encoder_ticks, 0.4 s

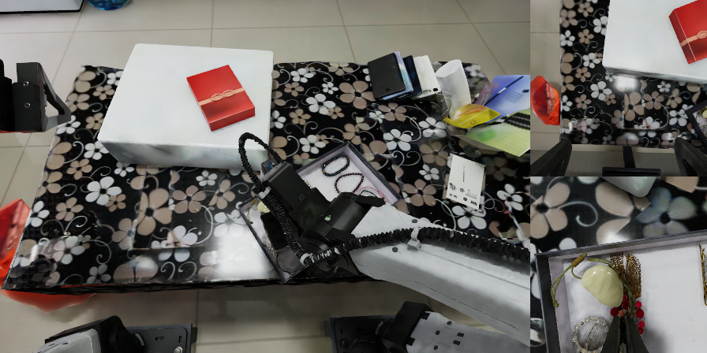R joints 45 79 36 -23 10 19, 226 -48 47, 41 16 -90, 40 -92 2, 6. L joints 14 77 98 -84 6 10, 273 280 313, 45 1 -89, 4 -100 1, 94. Camera 52 0 566, 46 -3 -89, -4 -100 2
2556,2945,2459,1786,2163,2264,6,2204,2924,3160,1090,2113,2164,94

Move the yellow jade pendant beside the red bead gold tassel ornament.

2561,2944,2462,1787,2147,2258,1,2204,2924,3160,1090,2113,2164,94
